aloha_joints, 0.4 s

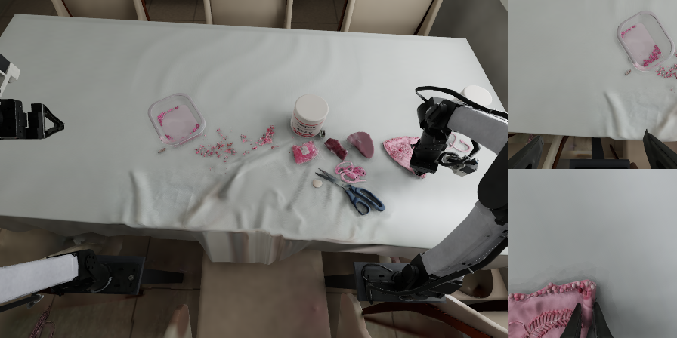R joints -10 116 79 -61 20 109, 325 -516 25, -17 -30 -94, -89 47 1, 10. L joints 14 77 98 -85 8 10, 274 445 299, 46 -1 -89, 2 -100 3, 92. Camera -3 -6 712, 42 1 -91, 3 -100 0
[0.236, 1.352, 1.715, -1.478, 0.132, 0.179, 1.00, -0.180, 2.020, 1.386, -1.066, 0.341, 1.896, 0.11]

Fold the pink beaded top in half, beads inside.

[0.236, 1.352, 1.715, -1.478, 0.132, 0.179, 1.00, -0.202, 1.982, 1.350, -1.038, 0.351, 1.795, 0.04]
